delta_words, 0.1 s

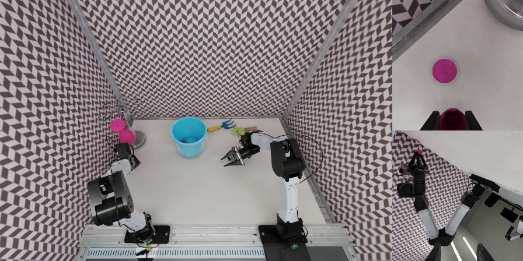R 133 762 411, -91 23 -33, 40 49 -77, 36. L -395 823 429, -33 85 40, 71 -6 71, 25. Camera 887, -2 77 64, 100 2 0

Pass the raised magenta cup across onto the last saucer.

R right 0 tipaway 0 open 1 L left 15 away 1 tipnear 2 tipleft 3 close 7
